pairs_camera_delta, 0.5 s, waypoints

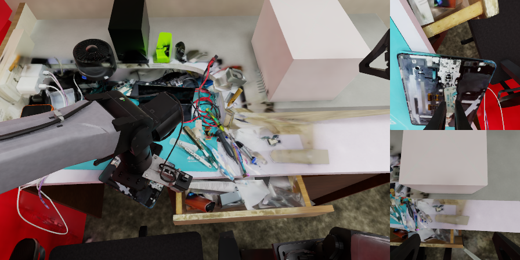R 322 -108 352, -9 -4 100, 99 -6 8, 92. L -122 108 518, -7 50 86, -35 80 -50, 12. Camera 556, 5 -48 -87

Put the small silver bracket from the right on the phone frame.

R: position x=+0 y=+0 z=+0 | L: position x=+6 y=+13 z=+13 rotation rx=+0.6 ry=+4.4 rz=+6.6 grip=-12
